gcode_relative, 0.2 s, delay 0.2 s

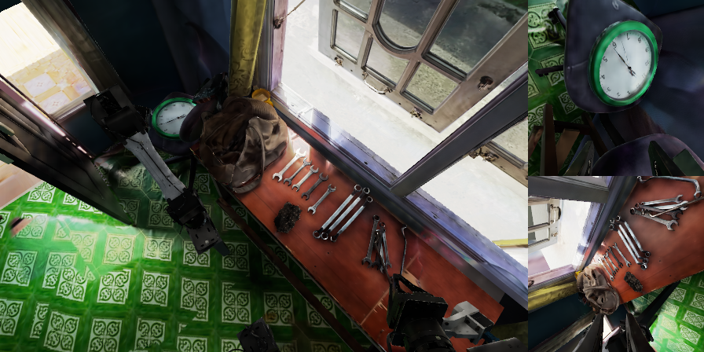R 305 -191 310, 43 57 -70, -41 -56 -72, 22. L 0 744 -58, 32 42 -85, 58 62 53, 52. Camera 79 -73 851, 21 35 -91, 86 -51 0

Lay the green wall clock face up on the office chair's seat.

M2
